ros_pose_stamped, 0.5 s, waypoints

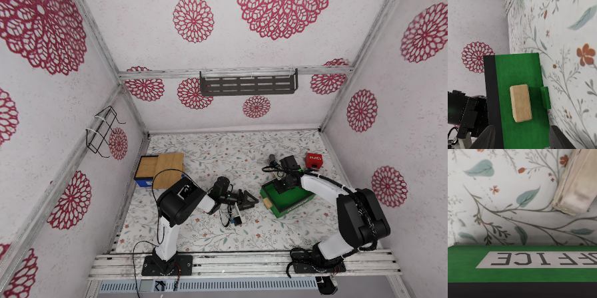R 325 -201 48, 33 15 -93, 44 -90 0, 24. L 237 -70 57, -11 -96 -25, 3 24 -97, 52. Camera -115 52 888, 64 1 -77, -2 -100 -3
right_pose: {position: {x: 0.3255, y: -0.2006, z: 0.0483}, orientation: {x: -0.958, y: -0.220, z: -0.180, w: 0.039}}
right_gripper: {position: 0.0240}
left_pose: {position: {x: 0.2369, y: -0.0700, z: 0.0567}, orientation: {x: -0.045, y: -0.788, z: 0.613, w: 0.035}}
left_gripper: {position: 0.0518}

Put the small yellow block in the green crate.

right_pose: {position: {x: 0.3217, y: -0.2017, z: 0.0243}, orientation: {x: -0.961, y: -0.216, z: -0.169, w: 0.037}}
right_gripper: {position: 0.0190}
left_pose: {position: {x: 0.2368, y: -0.0699, z: 0.0565}, orientation: {x: -0.045, y: -0.788, z: 0.612, w: 0.035}}
left_gripper: {position: 0.0522}
